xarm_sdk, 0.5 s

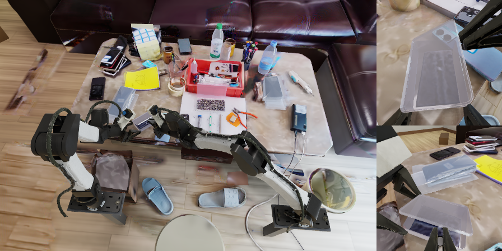R 358 234 78, 48 82 -31, 86 -50 -1, 7. L 341 308 37, 53 -65 -55, -77 -64 1, 62. Camera -198 31 944, 53 3 -85, 7 -100 1
right.set_servo_cartesian([357.5, 233.6, 78.0, -178.8, -71.9, 58.6])
right.set_gripper_position(67)
left.set_servo_cartesian([340.9, 308.2, 36.8, 178.6, -56.9, -48.8])
left.set_gripper_position(563)

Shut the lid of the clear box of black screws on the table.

right.set_servo_cartesian([355.9, 230.0, 66.6, -179.4, -69.0, 59.3])
right.set_gripper_position(0)
left.set_servo_cartesian([344.8, 308.5, 40.4, 179.4, -57.3, -50.0])
left.set_gripper_position(500)
